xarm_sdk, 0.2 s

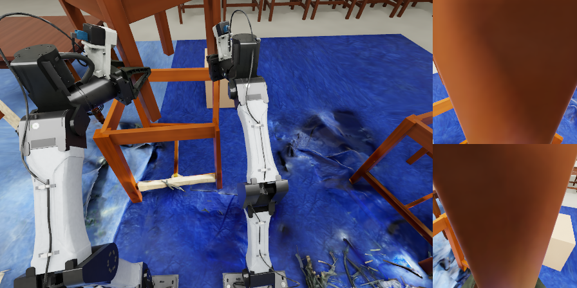R 559 -68 571, 90 42 -11, 43 -90 2, 37. L 379 107 636, 78 -63 -3, -63 -78 -1, 36. Camera -68 -62 879, 65 -1 -76, -3 -100 -1
right.set_servo_cartesian([558.9, -67.9, 570.8, 169.6, -83.4, 35.6])
right.set_gripper_position(341)
left.set_servo_cartesian([379.5, 107.1, 636.1, -157.4, -87.8, -61.6])
left.set_gripper_position(332)

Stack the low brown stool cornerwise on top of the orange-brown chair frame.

right.set_servo_cartesian([561.5, -65.9, 563.5, 168.0, -82.6, 37.7])
right.set_gripper_position(0)
left.set_servo_cartesian([387.6, 110.0, 629.5, -186.2, -86.8, -32.7])
left.set_gripper_position(0)
